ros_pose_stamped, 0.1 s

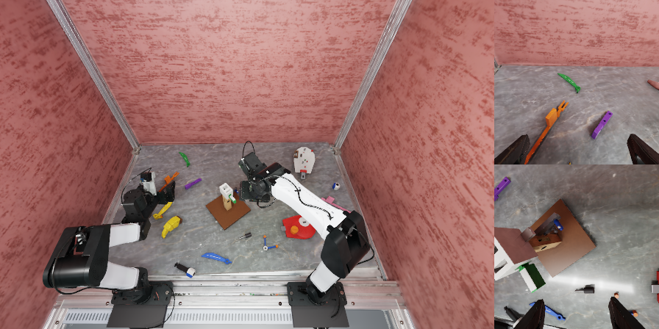R 296 -70 190, 29 24 -93, 6 -97 -23, 54. L 385 298 142, 96 -13 -24, -11 -99 9, 90. Camera -124 -60 889, 64 0 -77, 0 -100 0
right_pose: {position: {x: 0.2956, y: -0.0702, z: 0.1895}, orientation: {x: -0.981, y: -0.014, z: -0.151, w: 0.118}}
right_gripper: {position: 0.0544}
left_pose: {position: {x: 0.3845, y: 0.2978, z: 0.1420}, orientation: {x: 0.788, y: -0.016, z: 0.611, w: 0.071}}
left_gripper: {position: 0.0898}

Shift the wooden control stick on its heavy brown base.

right_pose: {position: {x: 0.3060, y: -0.0394, z: 0.1963}, orientation: {x: -0.967, y: -0.131, z: -0.189, w: 0.108}}
left_pose: {position: {x: 0.3846, y: 0.2978, z: 0.1422}, orientation: {x: 0.788, y: -0.016, z: 0.611, w: 0.071}}
